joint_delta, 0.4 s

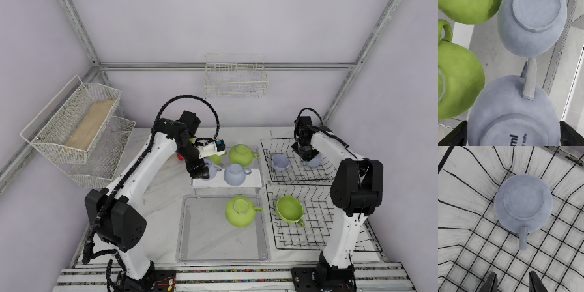R joints 1 121 100 -52 23 55, 477 -361 93, 29 -38 -88, -84 -54 -4, 31. L joints -22 104 106 -78 19 50, 336 106 209, 9 -38 -92, -97 -25 1, 81. Camera -55 59 796, 64 -1 -76, -1 -100 1

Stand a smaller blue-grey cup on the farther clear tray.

R496517501473505506501 L500500500500500500460
